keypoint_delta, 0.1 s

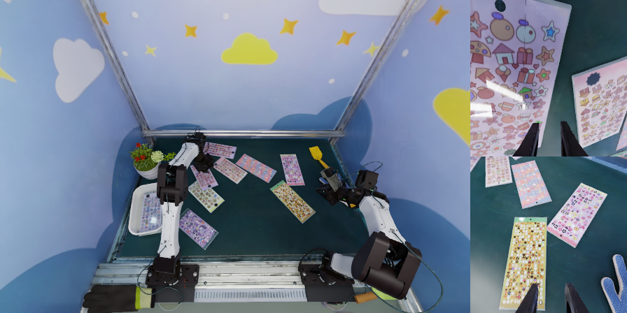R 385 743 429, -44 66 61, 81 1 58, 28. L -131 859 609, 27 96 9, 76 -27 59, 23. Camera 893, 1 77 64, 100 -1 0

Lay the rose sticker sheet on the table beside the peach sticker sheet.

R500500500504500502497499497 L517436474501496513491501514
